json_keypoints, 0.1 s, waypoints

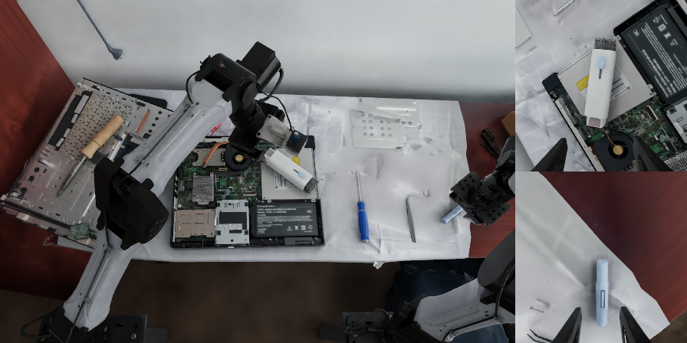R 261 -490 37, 5 -6 -100, -81 -59 -1, 38. L 371 -48 127, -7 -40 -91, -84 51 -16, 64. Camera 4 5 852, 39 -4 -92, -1 -100 4
{"right": {"points": [255.1, -483.2, 157.0, 284.3, -473.2, 37.5, 237.7, -507.1, 37.2]}, "left": {"points": [380.1, 0.4, 236.2, 335.7, -26.1, 120.0, 406.7, -69.2, 133.1]}}

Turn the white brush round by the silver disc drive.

{"right": {"points": [255.0, -483.3, 157.0, 284.4, -473.2, 37.5, 237.4, -507.3, 37.2]}, "left": {"points": [380.8, -17.1, 212.9, 330.2, -41.0, 98.9, 396.5, -89.8, 110.0]}}
